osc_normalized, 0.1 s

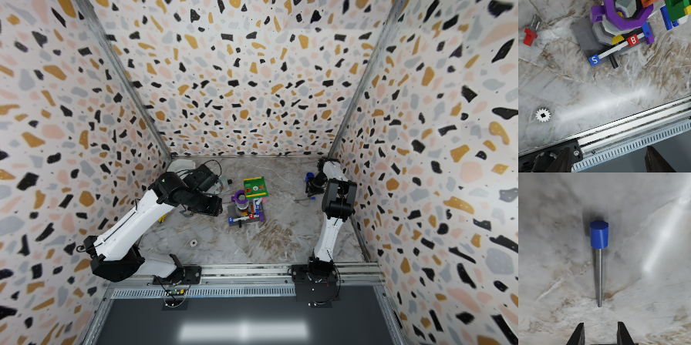R 387 -344 71, -5 28 -96, -99 -13 2, 26. L 176 119 293, 22 -22 -95, -25 -96 16, 58. Camera -138 -48 898, 64 -2 -77, -1 -100 1

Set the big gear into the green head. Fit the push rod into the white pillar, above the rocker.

[0.000, -0.002, -0.004, 0.004, -0.003, -0.011, 0.45, 0.031, 0.050, -0.045, 0.017, -0.004, -0.071, -0.28]
